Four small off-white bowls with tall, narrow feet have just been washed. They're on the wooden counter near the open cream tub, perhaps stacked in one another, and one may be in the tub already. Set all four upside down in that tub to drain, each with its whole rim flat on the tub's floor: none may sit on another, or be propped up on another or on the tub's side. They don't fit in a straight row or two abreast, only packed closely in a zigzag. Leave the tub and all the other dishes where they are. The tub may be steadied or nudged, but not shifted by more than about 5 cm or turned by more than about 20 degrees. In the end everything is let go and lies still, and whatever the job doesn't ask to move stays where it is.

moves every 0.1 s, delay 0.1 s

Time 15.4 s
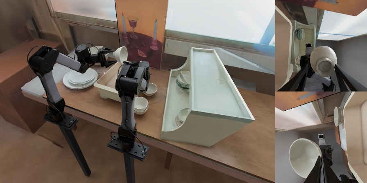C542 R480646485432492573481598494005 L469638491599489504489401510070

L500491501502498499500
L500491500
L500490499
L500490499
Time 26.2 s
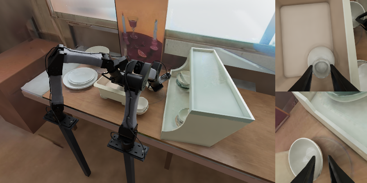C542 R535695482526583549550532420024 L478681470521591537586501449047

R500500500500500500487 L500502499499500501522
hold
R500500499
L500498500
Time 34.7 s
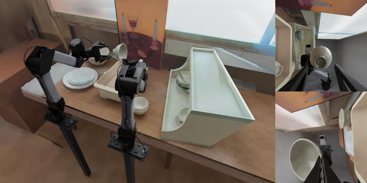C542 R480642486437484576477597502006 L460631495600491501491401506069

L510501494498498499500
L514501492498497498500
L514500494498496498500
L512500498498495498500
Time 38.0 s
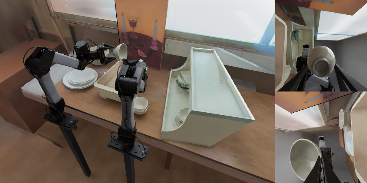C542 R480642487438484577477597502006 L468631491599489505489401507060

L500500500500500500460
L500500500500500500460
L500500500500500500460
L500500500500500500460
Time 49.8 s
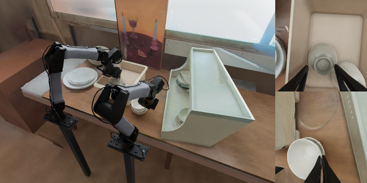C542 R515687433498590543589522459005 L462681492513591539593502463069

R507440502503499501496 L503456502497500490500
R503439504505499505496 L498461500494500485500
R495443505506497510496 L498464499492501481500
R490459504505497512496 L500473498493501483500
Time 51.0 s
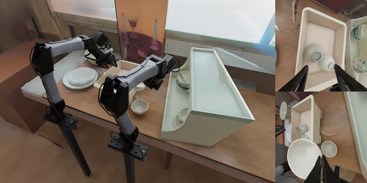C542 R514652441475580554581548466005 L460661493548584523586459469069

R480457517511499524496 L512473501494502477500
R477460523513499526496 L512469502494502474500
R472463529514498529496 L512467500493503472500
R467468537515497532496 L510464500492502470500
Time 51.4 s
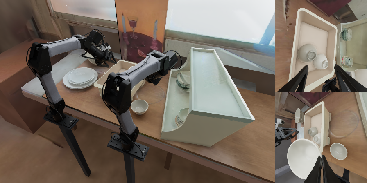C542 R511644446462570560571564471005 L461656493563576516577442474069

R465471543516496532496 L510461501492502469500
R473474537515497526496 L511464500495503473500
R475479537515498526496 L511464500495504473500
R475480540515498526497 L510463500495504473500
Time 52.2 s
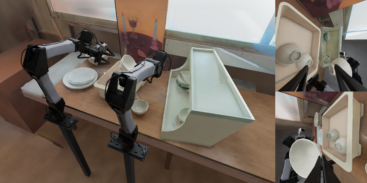C542 R495645466439540569537591480005 L462646494588547507548413489069

R478466535520495520497 L504462500497503475500
R479464537521495520497 L503460500497504474500
R480469532519494518497 L502463500498504476500
R481472529518494517497 L499464501499504477500
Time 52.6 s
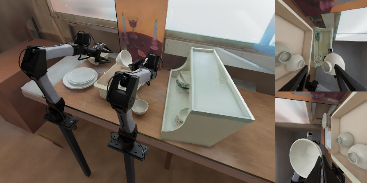C542 R489644476434520573518598489005 L462641494595530506530405498069

R484471524518495515497 L498465500500504478500
R486472520519496512497 L496468500501504480500
R488473515518497510497 L496469499502504482500
R493474509516498506497 L497472498504504486500
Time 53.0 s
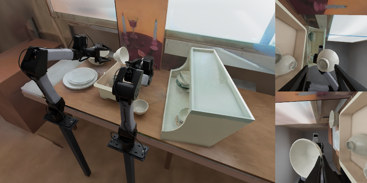C542 R483645484430504572500600496005 L461638495599515505514401505069

R496477506515499505497 L497478498504504488500
R498482506513500504497 L496483499503504490500
R498489507512500504497 L495488500502503490500
R497492507510501505497 L495490501502503491500
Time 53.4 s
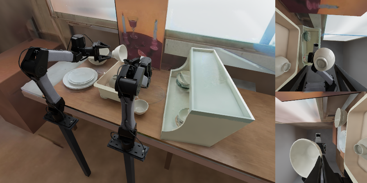C542 R481643486428494570494600503005 L460633495600505504505400505069

R498491506510501505497 L496493502501503492500
R500490504510502504497 L497495503501503493500
R502491503511502503497 L497497502501503495500
R503490502510503502497 L498498501502503496500
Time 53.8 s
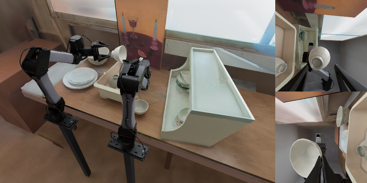C542 R480645488428488569488599505005 L459631496600498504498400506069

R503490501508503501497 L499498501502502497500
R502488501508503500497 L499500501502502498500
R502488502507503500497 L499502501
R502489502507503500497 L499503501
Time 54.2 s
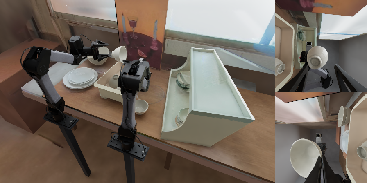C542 R480645488428486568487599507005 L458630496600496502496400506069

R503490502507503500497
R503491502506502499497
R502494502504501499497
R502497502
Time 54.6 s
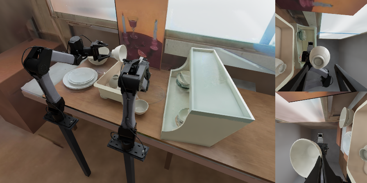C542 R480643488429483569487599511005 L458631496600495501495400504069

R502497502
R501497502
R501497501
R501497501
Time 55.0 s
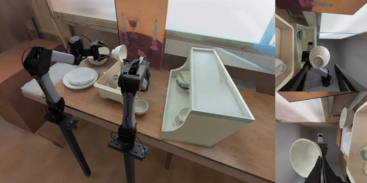C542 R480643488430483569487598512005 L458630495600495501495400504069

R501497501
R501497501
hold
hold
hold
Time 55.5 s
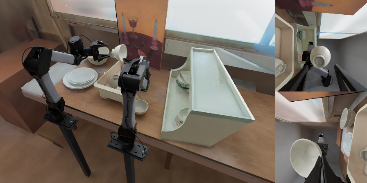C542 R480642488430482569488598513005 L458631495600495501495400504069

hold
L503502499499499499500
L505503498499498498500
L511503495498497496500
L515500495499496494500
L516496495500496494500
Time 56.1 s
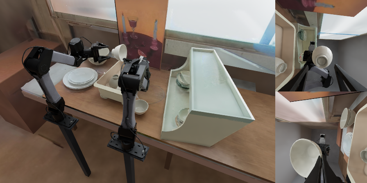C542 R480642488430482569488598513005 L459633495600495502495400507069

L513493497501496494500
L510491499501496495500
L510491498501496495500
L511492498501497496500
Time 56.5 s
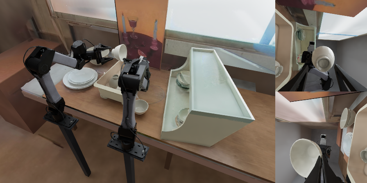C542 R480642488430482569488598513005 L463634493600492503492401509069

L509493498501497497500
L508493499501497497500
L508493499502497497500
L507493499502498498500
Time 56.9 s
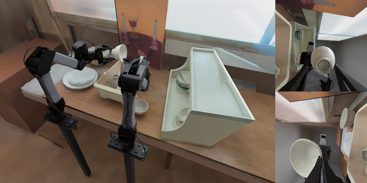C542 R480642488430482569487598512005 L465634492599491505491401509069

L505493499502498498500
L503493500502498498500
L503494500502498498500
L503494499502499498500
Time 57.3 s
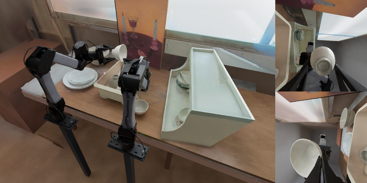C542 R481642488430483569487598512005 L466634492599491505490401509069

L503494499
L502494499
L501494500
L501495500
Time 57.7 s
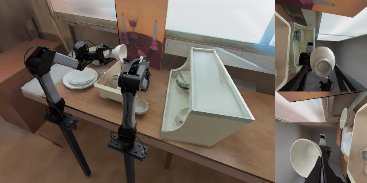C542 R481642488430483569487598512005 L466633492599490506490401509069

L501496500
L500497500
L500498500
hold
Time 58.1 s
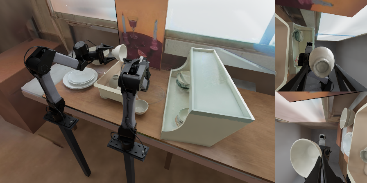C542 R481642488430483569487598512005 L467633492599489506489401508069

hold
hold
L500499500500500500460
L500499500500500500460
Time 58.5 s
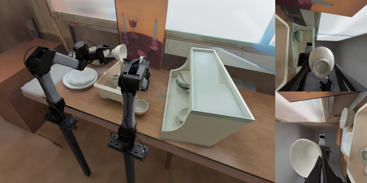C542 R481642488430483569487598512005 L467632492599489506489401507060

L500499500500500500460
L500499500500500500460
L500499500500500500460
L500499500500500500460
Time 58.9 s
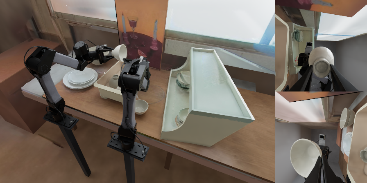C542 R481642488430483569487598512005 L467632492599489506488401507045

R500500500500500500531
R500500500500500500531
R500500500500500500520
R500502499
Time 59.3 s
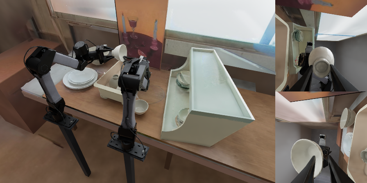C542 R481642488430482569488598513034 L467632492599489506489401508045

R500502499
R500502499
R503502497 L498499501
R506502495 L497499501
R513503488499500499500 L495500503501500501490
R522504481498500498500 L493501503502501503490
R527507471495501493500 L495504504505501508490
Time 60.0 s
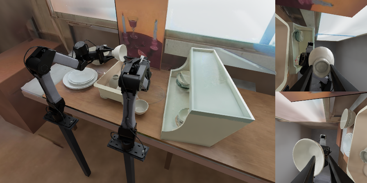C542 R483641487430482569489598514034 L466633492599490506489401508045

R525510464492501488500 L497504504509501513490
R520518462489500483500 L503502502513502518490
R516530463485500479500 L506501499516503521490
R515550466480501479500 L508502496518504523490
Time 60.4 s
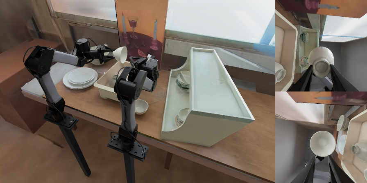C542 R493636477432491573504599516034 L467636496600502507502400505045

R514562466477501479500 L508506494518504525490
R517563462477502477500 L509511493516504527490
R517561455478502473500 L508514494515503528490
R517559449478502471500 L507519497515503528490
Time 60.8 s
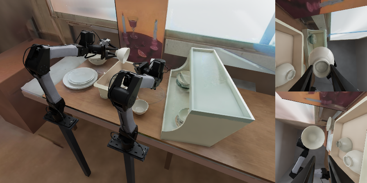C542 R498645472436512576522597503034 L472634497597523507524404488045

R516560445478502469500 L507526499513503529490
R513559443478501470500 L507530500512503530490
R510556445478500472500 L507526499512503530490
R508550451480499475500 L506521499513503529490
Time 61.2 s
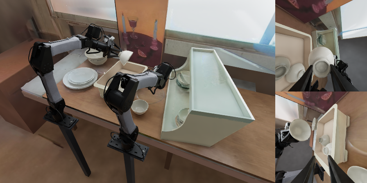C542 R506657460450542576550585487034 L476639498588547511548416475045

R509547454481500476500 L505517499514503528490
R510548454481501477500 L504517501514503528490
R510550454481502479500 L504517502514503528490
R512549455481503479500 L504517502513503528490
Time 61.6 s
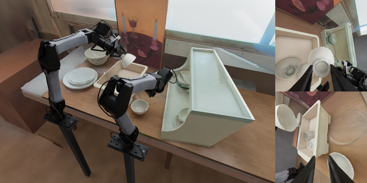C542 R511667449468563570572565475034 L481642498573566518567436464045

R513548456482503479500 L503517502513503528490
R511543460483502481500 L502517502513502528490
R511538464485502483500 L501517503513502529490
R508529474489501488500 L499522503511502528490
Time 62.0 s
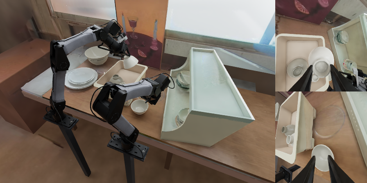C542 R515677439487578562583542465034 L486645499556579526579459455045

R505523481491501493500 L498527504510501528490
R502517488494500497500 L495537502507501525490
R499514491495500499500 L494540502504501522490
R497513492496499501500 L493536501502501518490
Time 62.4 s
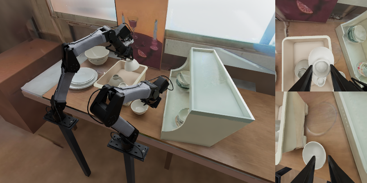C542 R517681435496582557587531461034 L489652500538586533585482450045

R495512492497499502500 L494530502502501514490
R494511493497499503500 L496523502502501511490
R494511493497500503500 L497518501502501509490
R495509494497500503500 L497518500501501508490
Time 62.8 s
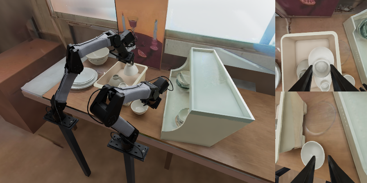C542 R517682434496583556587530461034 L489661500528590535586492450045

R496506495498500502500 L497518500500501508490
R498504497 L497516500500501507490
R498503498 L497516500500501507490
R498501498 L497515499500501507490
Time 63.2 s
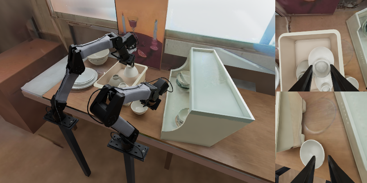C542 R517683433496583555587531461034 L489665501524591535587496450045

R498501499 L497513499501501506490
R498501499 L497511499500501505490
R498501499 L496509500500501505490
R498501499 L496508500500501505490
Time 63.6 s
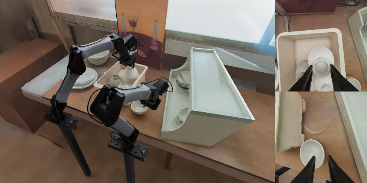C542 R517683433496583555587531461034 L489666500523591535587497450045

R498501499 L496508500500501505490
R498501499 L496507500500501504490
L495506500500501504490
L496504499500501504490
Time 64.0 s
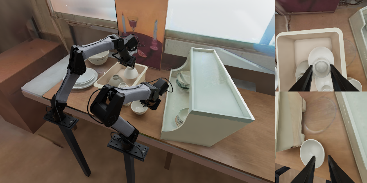C542 R517683433495584555587531461034 L489667501522591535587498450045

L496504499500501503490
L497504499
L498502499
L498502498
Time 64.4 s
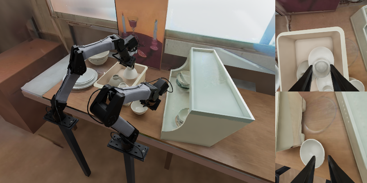C542 R517683433495584555587531461034 L489668501520591535586500449045

L498502498
L498502498
hold
hold
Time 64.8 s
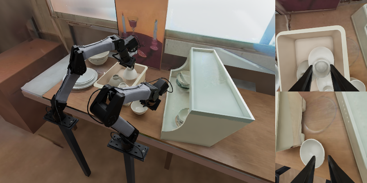C542 R516683433495584555587531461034 L488669500519592535586501449045

L500497500
L501496500
L501495500
L501495501
R500503500 L501497500
R500506500 L502499499
R499513501 L503506496
